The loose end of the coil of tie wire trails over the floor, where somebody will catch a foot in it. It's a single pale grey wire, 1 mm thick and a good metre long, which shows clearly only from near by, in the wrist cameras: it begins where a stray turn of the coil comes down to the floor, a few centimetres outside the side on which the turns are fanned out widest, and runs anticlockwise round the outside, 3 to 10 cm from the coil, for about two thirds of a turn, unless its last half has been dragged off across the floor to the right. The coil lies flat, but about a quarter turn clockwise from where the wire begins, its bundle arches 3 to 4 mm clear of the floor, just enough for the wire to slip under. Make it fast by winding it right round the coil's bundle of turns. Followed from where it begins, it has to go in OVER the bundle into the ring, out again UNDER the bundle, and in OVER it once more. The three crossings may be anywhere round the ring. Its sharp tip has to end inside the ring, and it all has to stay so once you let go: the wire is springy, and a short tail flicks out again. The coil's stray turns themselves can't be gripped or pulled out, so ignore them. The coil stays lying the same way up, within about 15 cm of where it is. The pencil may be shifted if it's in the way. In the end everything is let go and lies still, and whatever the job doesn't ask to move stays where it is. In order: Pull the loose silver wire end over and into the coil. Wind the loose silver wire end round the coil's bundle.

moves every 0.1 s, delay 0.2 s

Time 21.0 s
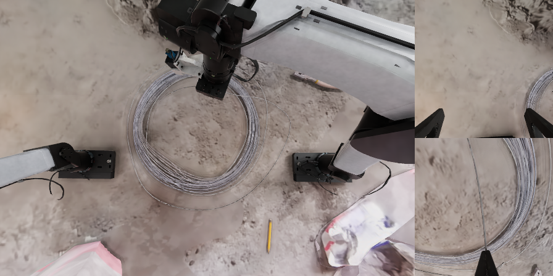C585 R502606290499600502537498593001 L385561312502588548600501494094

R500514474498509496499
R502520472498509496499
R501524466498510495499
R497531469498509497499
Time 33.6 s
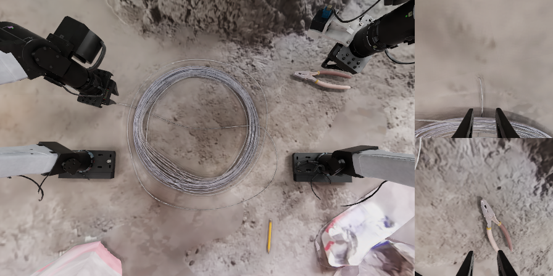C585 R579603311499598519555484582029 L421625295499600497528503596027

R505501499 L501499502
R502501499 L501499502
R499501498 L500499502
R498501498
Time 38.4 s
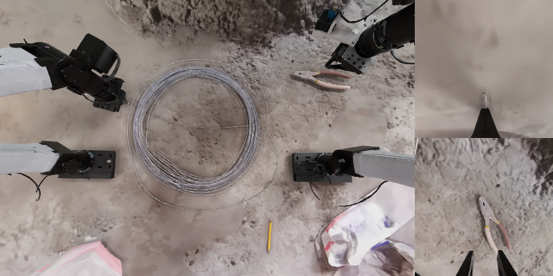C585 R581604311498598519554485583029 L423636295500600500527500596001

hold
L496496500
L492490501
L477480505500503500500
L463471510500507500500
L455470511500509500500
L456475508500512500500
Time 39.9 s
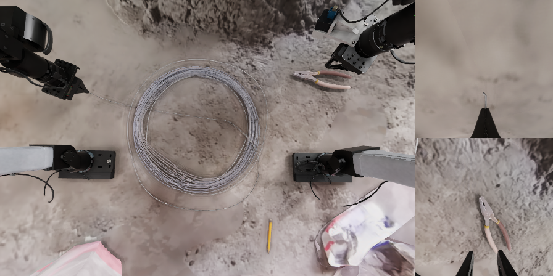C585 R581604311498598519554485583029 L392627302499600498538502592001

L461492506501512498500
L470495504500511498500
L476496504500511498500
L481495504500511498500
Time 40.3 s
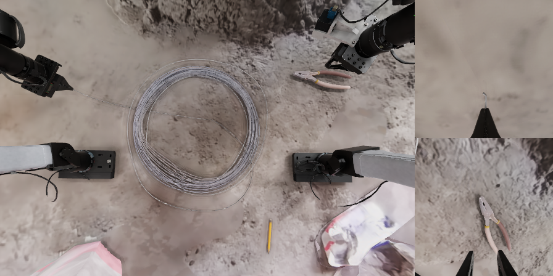C585 R581604311498598519554485583029 L380625304499600499544501590001

L481495505500509498500
L484495504501507498500
L487496503501506498500
L490496502501505498500
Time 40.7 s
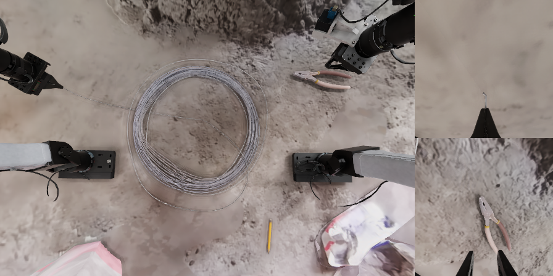C585 R581604311498598519554485583029 L373624306499600499551501586001

L492496503501505498500
L493497503501504498500
L492497503501503498500
L492497503501503498500
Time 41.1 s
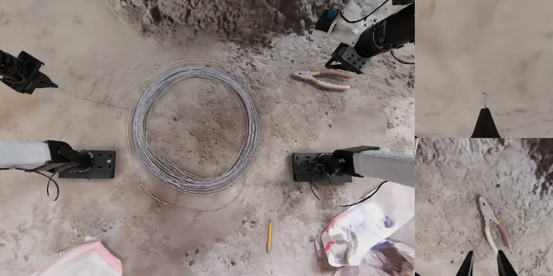C585 R581604311498598519554485583029 L370624306499600499554501584001

L494496502501502498500
L497496502501502498500
L500496501
L501497501
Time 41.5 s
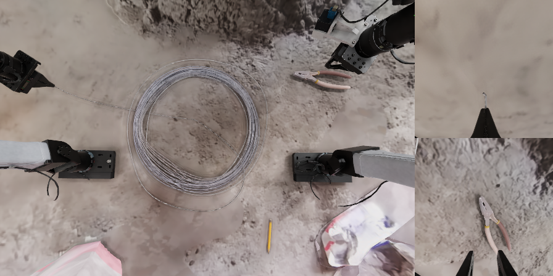C585 R581604311498598519554485583029 L367624307499600499555502583001

L501497501
L501497501
L501497501
hold
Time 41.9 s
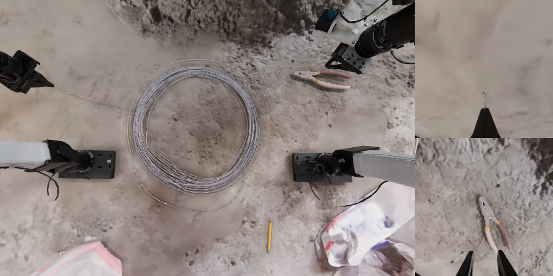C585 R581604311498598519554485583029 L367624307499600499556502583001

hold
hold
hold
hold
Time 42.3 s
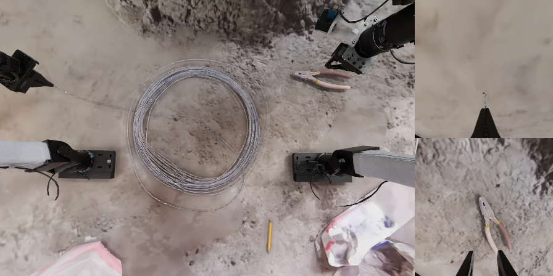C585 R581604311498598519554485583029 L368623307501600499556501583001

hold
L484498503500502500500
L470497506500505500500
L458498508500507500500
L469501505499508500500
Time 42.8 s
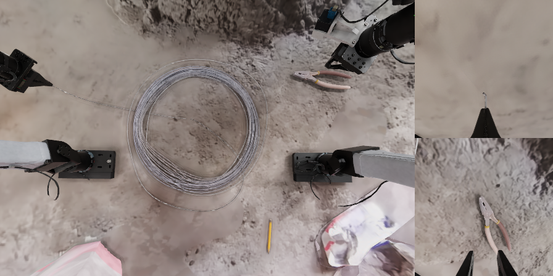C585 R581604311498598519554485583029 L364622308501600500556499583001

L471502503498509500500
L469501504498510500500
L461500506498510500500
L470501504498509500500
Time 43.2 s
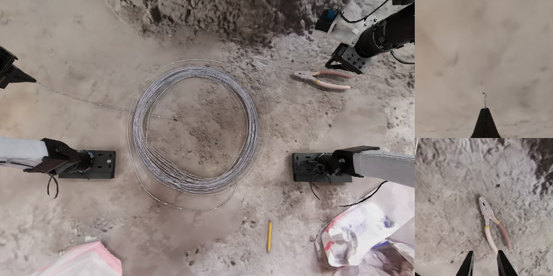C585 R581604311498598519554485583029 L352621311501600501560499580001

L471501503498510500500
L470501503498511499500
L461501505498510500500
L470503503498508500500
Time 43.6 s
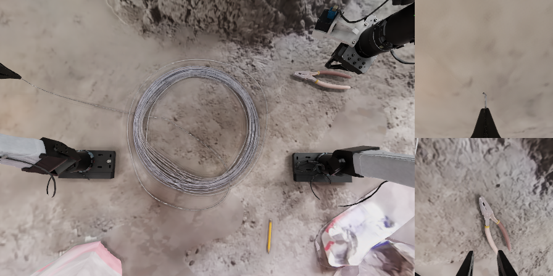C585 R581604311498598519554485583029 L340620313501600501566499575001

L472503502498509500500
L470502503498510500500
L461501506499510501500
L469503503499508500500
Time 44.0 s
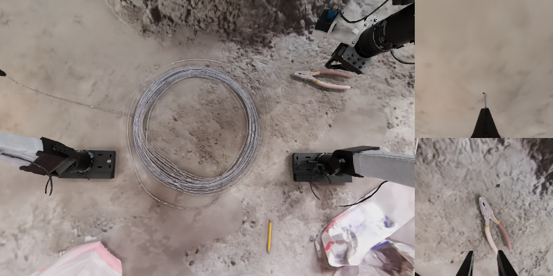C585 R581604311498598519554485583029 L328619316500600502571499570001

L471504502500508502500
L470504503501509504500
L461502506503510507500
L467504506503508506500
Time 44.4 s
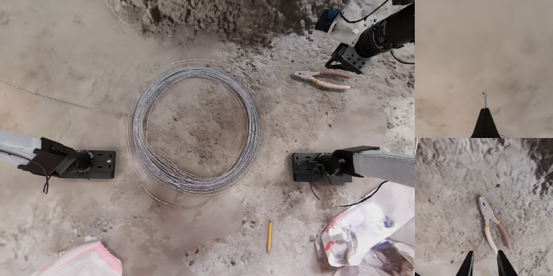C585 R581604311498598519554485583029 L317618317497600504576499565001

L465504507503508508500
L462504510504509510500
L455503512505509512500
L462503510505507511500
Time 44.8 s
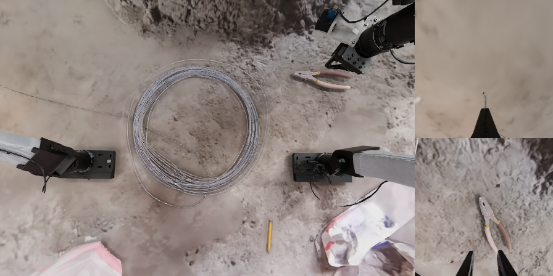C585 R581604311498598519554485583029 L306618319492599508580502560001

L462502513503511510500
L462501517501516511500
L484502519499520508500
L514506513495523504500
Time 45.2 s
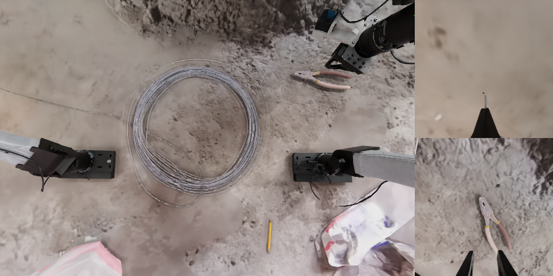C585 R581604311498598519554485583029 L294616322483597515585507552001

L526507508494519501500
L536502509494519500500
L540491513496518500500
L541485511496518500500
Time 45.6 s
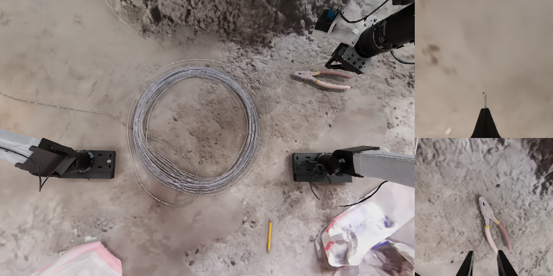C585 R581604311498598519554485583029 L298621324487598512593508536001

L544486510495517498500
L546490507493517496500
L544494504492516495500
L546495503492516495500
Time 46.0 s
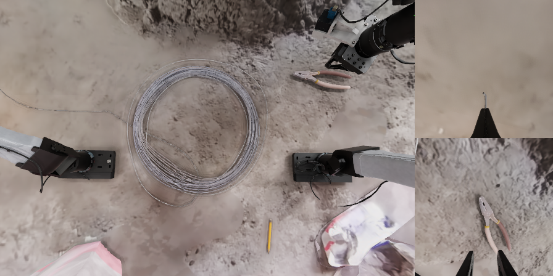C585 R581604311498598519554485583029 L311618328491599509598507518001

L548494503493516496500
L550494503493517497500
L551492504495517498500
L549492504497517499500
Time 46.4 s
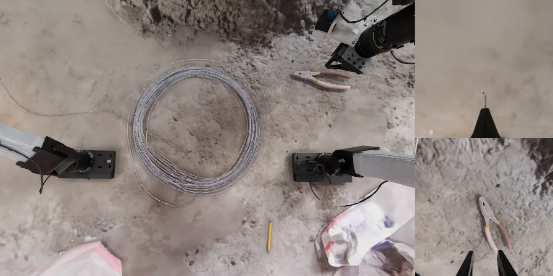C585 R581604311498598519554485583029 L324619329499600502600501502001

L548492503498517500500
L536493502499513501500
L536494504500514502500
L538495505501514502500
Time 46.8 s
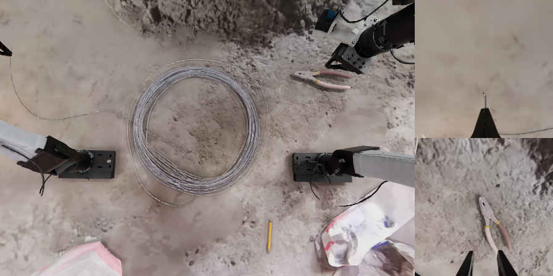C585 R581604311498598519554485583029 L339618331501600498599498485001

L543495506501516502500
L535494507502513502500
L534494508503513502500
L536495507502514502500
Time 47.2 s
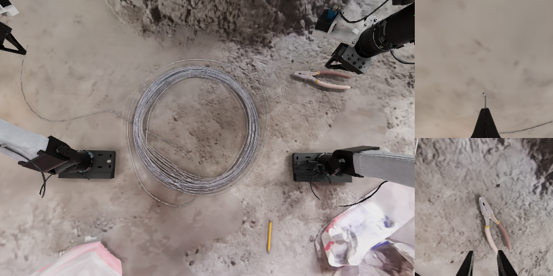C585 R581604311498598519554485583029 L352618332502600497595497470001

L542496507502516502500
L535496506502513502500
L536495506503513502500
L537495506503513502500
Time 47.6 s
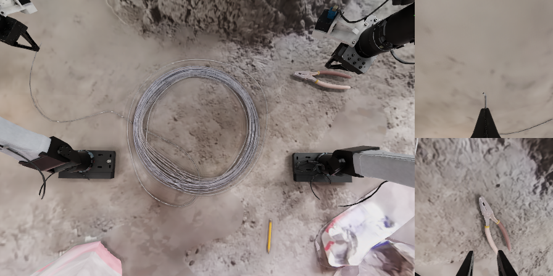C585 R581604311498598519554485583029 L363618334501600496590498456001

L542496506503515502500
L535496506502513502500
L536496504502513501500
L537496503502514501500
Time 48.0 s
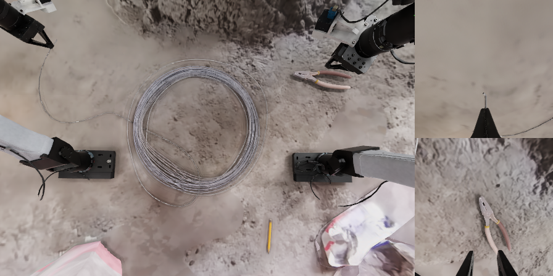C585 R581604311498598519554485583029 L375617336500600497583498444001

L542497503502515501500
L536497502502513501500
L537497497502514501500
L537498494502514501500
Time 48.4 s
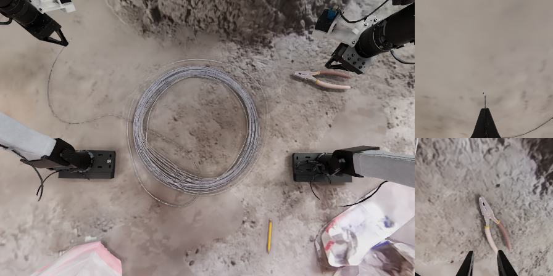C585 R581604311498598519554485583029 L387617338500600497574498433001

L542498491502516501500
L534497494503513501500
L535498491503513501500
L535499489503513501500
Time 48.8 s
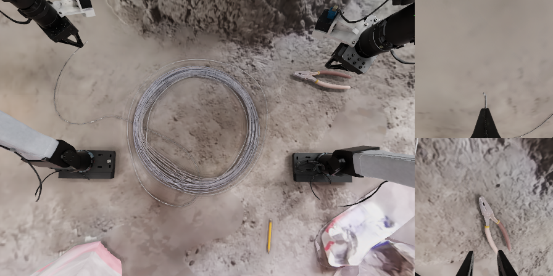C585 R581604311498598519554485583029 L399618335499600497563498423001

L539499486503515501500
L533498489503513500500
L534498488503513500500
L535499487503513500500
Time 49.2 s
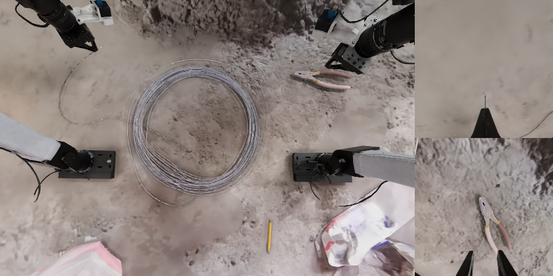C585 R581604311498598519554485583029 L410618331499600497552498414001

L540501485503515500500
L534500487502513500500
L533500488503513500500
L534500487503513500500
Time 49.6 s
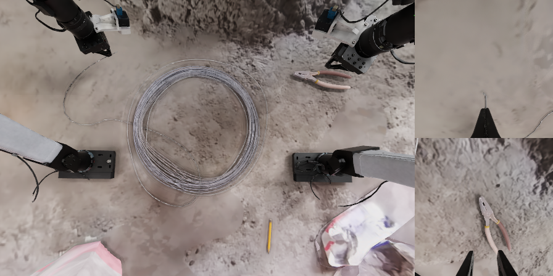C585 R581604311498598519554485583029 L421619327498600497539498408001

L539501484502515500500
L533500486502513500500
L533500486502513500500
L535501487502513500500
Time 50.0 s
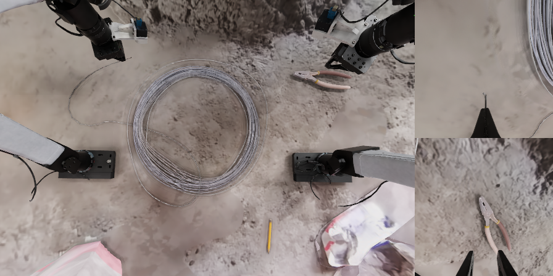C585 R581604311498598519554485583029 L432619323498600498525499403001

L540502486502515500500
L535503489502513500500
L535505489501513500500
L535508488500513500500
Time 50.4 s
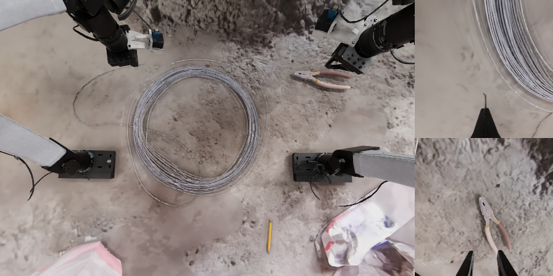C585 R581604311498598519554485583029 L443619318499600500511500401001

L540509486500515501500
L534508487500513501500
L533508483500513501500
L531509479500514501500
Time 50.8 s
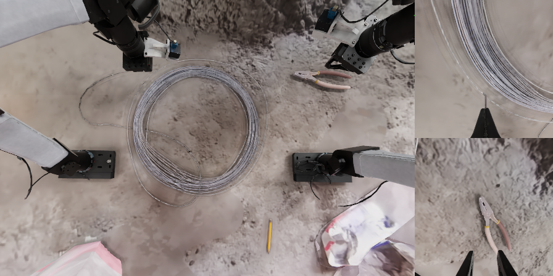C585 R581604311498598519554485583029 L454620315499600501497501400001

L533510476500515501500
L528509480500513501500
L523510481500511501500
L517509483500510501500
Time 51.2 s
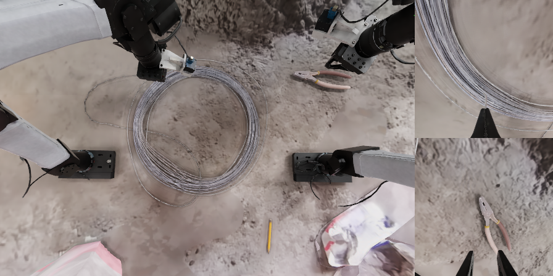C585 R581604311498598519554485583029 L463621308499600500483500401001

L515509483500509501500
L513510484500508501500
L512511485500507501500
L509511487500506501500
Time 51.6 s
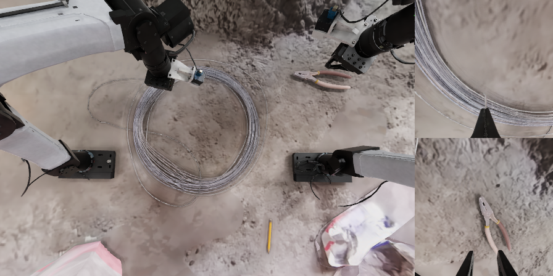C585 R581604311498598519554485583029 L468621303499600501475500403001

L507512488500505501500
L505512488500505502500
L505512488499505502500
L506511488500505502500
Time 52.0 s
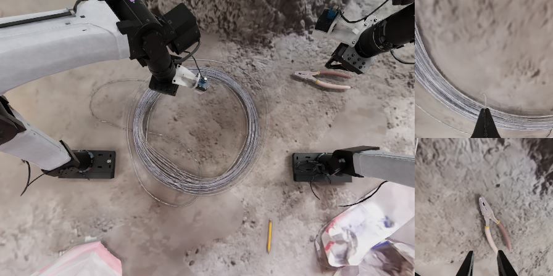C585 R581604311498598519554485583029 L470622301500600501471501404001

L504511490500504502500
L503511492500503502500
L500511494
L499511495
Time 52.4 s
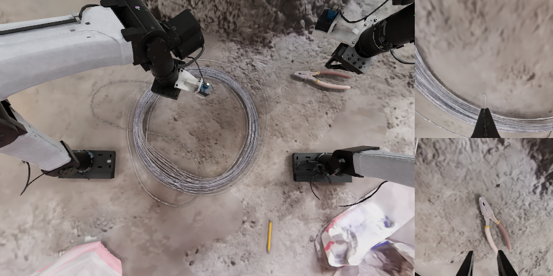C585 R581604311498598519554485583029 L472622299500600501468501405001

L499511495
L500510495
L500509496
L500506498
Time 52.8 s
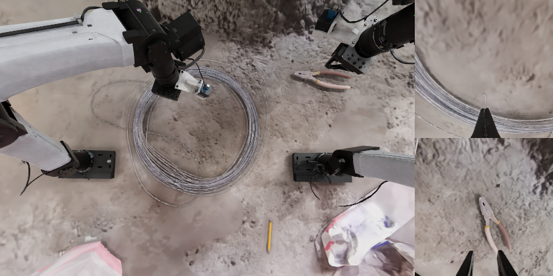C585 R581604311498598519554485583029 L472623298499600501467501406001

L500503499
hold
hold
hold
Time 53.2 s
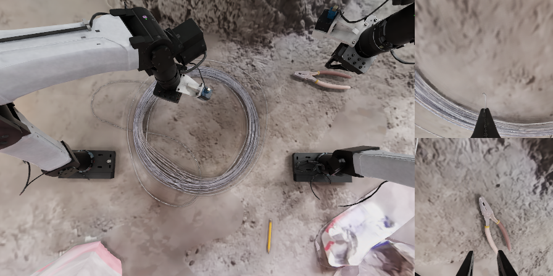C585 R581604311498598519554485583029 L472625298498600501466500406001

hold
L507503487499505500500
L514506474499510500500
L520508464499514500500
L516506471500511499500
L516506474500511499500
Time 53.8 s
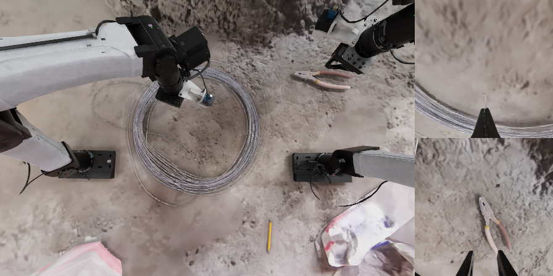C585 R581604311498598519554485583029 L475626291497600501458500409001

L517507473500512499500
L520507470500513499500
L521509465499514499500
L522509464499515499500
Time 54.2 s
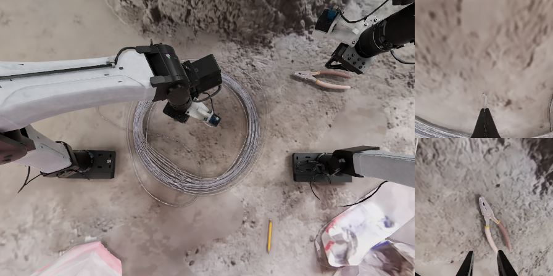C585 R581604311498598519554485583029 L481628281498600501446500416001

L519506472500512499500
L520505472500510499500
L524503470500509498500
L521501478500506497500
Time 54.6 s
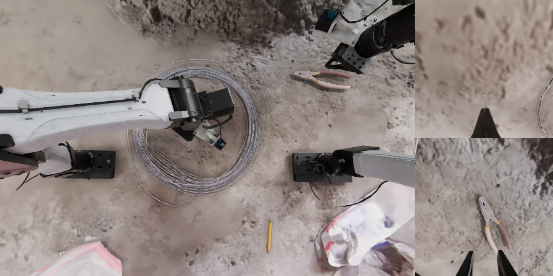C585 R581604311498598519554485583029 L485632270496600501434498425001

L519500481500503497500
L516499484
L516499487500498498500
L514499489500497498500
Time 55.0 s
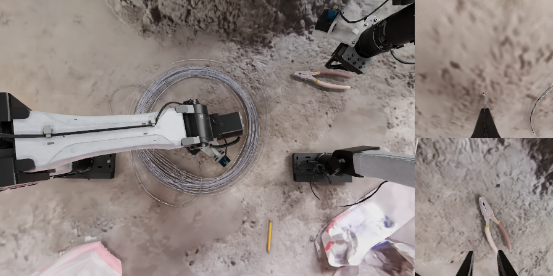C585 R581604311498598519554485583029 L490634261497600502428499431001

L512498491500497498500
L509497495500497498500
L507496499500497498540
L506496500499498498540
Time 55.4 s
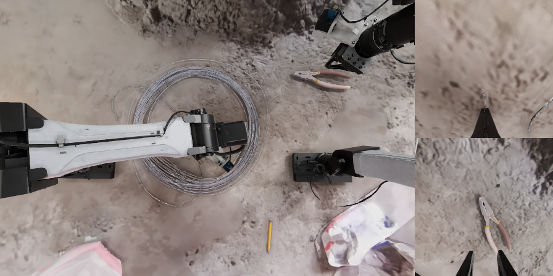C585 R581604311498598519554485583029 L492635258497600502428499430001

L506496500499498498531
L506496500499498498506
L506496500
L505496500
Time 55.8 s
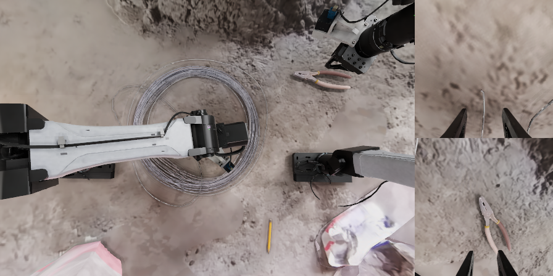C585 R581604311498598519554485583029 L493635258497600502429499430045

L503498500
hold
L498481499500500499500
L496462500501500497500
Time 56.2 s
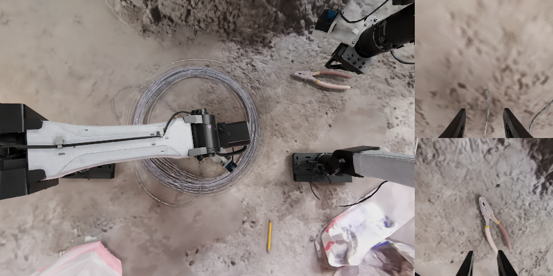C585 R581604311498598519554485583029 L494634258499600502429500429045

L490440501502500495500
L485422503503500492500
L474428506504500491500
L464445508504500493500
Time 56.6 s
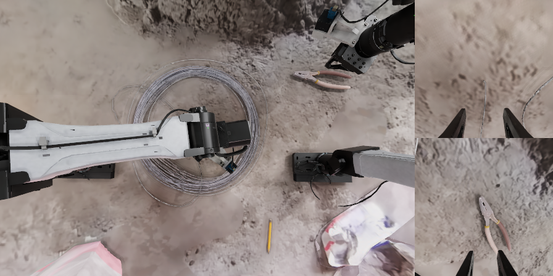C585 R581604311498598519554485583029 L493624258501600502430502429045

L454466510504500496500
L463484511503500500500
L464489513504501498500
L463489513504502496500
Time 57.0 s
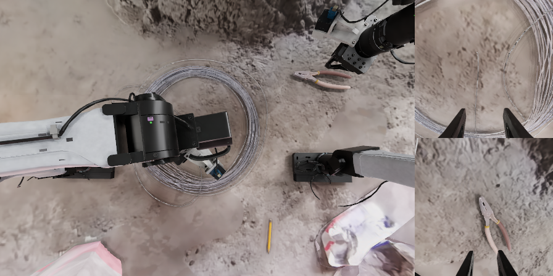C585 R581604311498598519554485583029 L482610258507600503431508428045

L454488514505502495500
L469485514505501494500
L471486513505502493500
L467490513505502494500
